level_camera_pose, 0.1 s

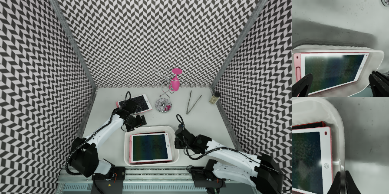R 198 836 279, -24 90 35, 97 24 5, 8. L -49 771 367, 38 92 13, 88 -40 25, 91. Camera 910, -1 78 63, 100 1 0
R549709320476590535597524505008 L488693342538592513588460525091

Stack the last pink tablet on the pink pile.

R552711319480592533598520503000 L484694329521598505596479520091
